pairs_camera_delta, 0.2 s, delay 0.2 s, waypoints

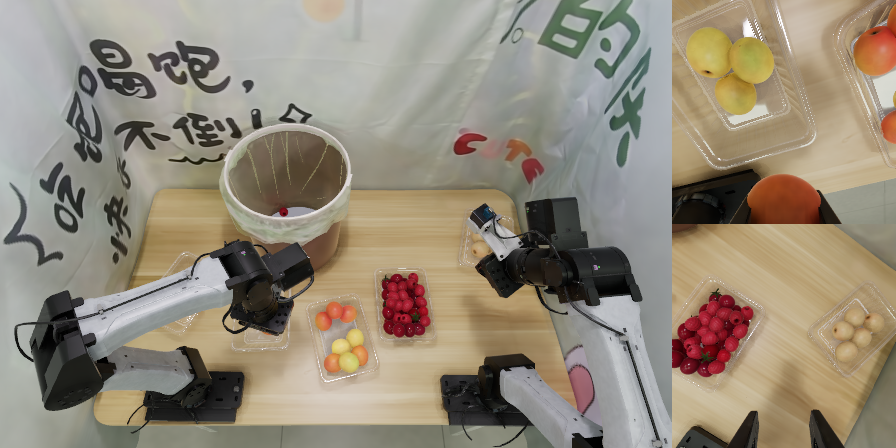R 286 75 734, -18 7 98, 83 -53 19, 34. L -135 203 788, 0 55 83, 95 25 -16, 34. Camera 898, 1 -54 -84

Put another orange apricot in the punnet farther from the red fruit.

R: position x=+0 y=+0 z=+0 rotation rx=+0.7 ry=-0.1 rz=+0.1 grip=+1 | L: position x=-99 y=-26 z=+20 rotation rx=+0.1 ry=-16.7 rz=-24.9 grip=-5
